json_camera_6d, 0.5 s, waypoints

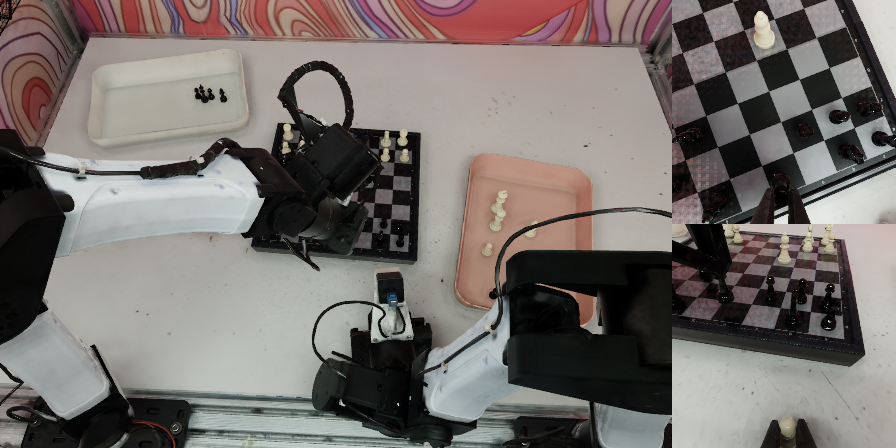R 67 107 747, -4 -61 79, 100 -7 -1, 10. L 6 -1 753, 27 9 96, 88 37 -28, 7. Camera 708, -1 -53 -85
{"right": {"position": [0.067, 0.107, 0.747], "rotation": [-0.062, -0.788, -0.613, 0.997, -0.072, -0.008], "gripper": 0.010}, "left": {"position": [0.006, -0.001, 0.753], "rotation": [0.382, -0.924, -0.023, 0.885, 0.373, -0.280], "gripper": 0.007}}

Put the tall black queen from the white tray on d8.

{"right": {"position": [0.065, 0.101, 0.742], "rotation": [-0.007, -0.755, -0.655, 1.000, -0.013, 0.004], "gripper": 0.000}, "left": {"position": [0.007, 0.002, 0.757], "rotation": [0.385, -0.922, -0.039, 0.882, 0.380, -0.277], "gripper": 0.000}}
